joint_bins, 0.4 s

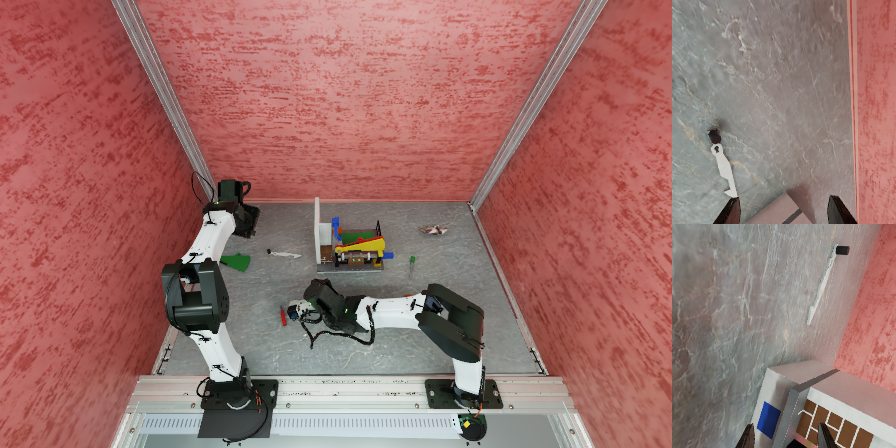R joints 65 113 66 5 32 -70, 289 108 85, 75 35 -56, 47 32 82, 36. L joints 5 106 91 -42 6 -72, 476 328 173, 55 -5 -83, 80 -25 55, 48. Camera -126 56 892, 64 -1 -77, 0 -100 1

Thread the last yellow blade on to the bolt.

126 132 152 74 106 151 114 139 153 153 97 110 137 150
